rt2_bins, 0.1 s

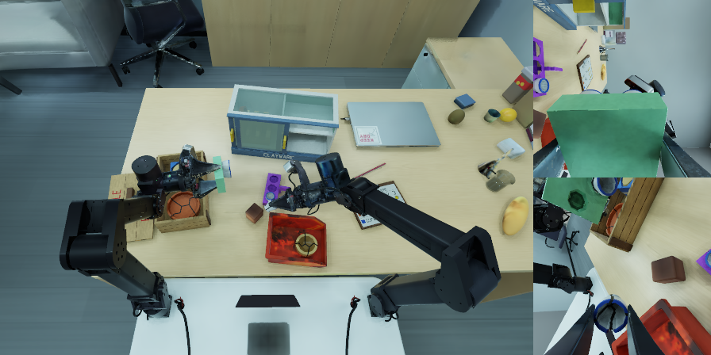R 235 -11 161, 1 87 -50, 48 -44 -76, 30. L 310 149 183, 17 -98 0, 1 0 100, 76. Camera -113 30 866, 52 -2 -85, 0 -100 2

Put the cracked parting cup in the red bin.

0 121 120 119 104 109 145 207 128 128 128 128 128 128 74
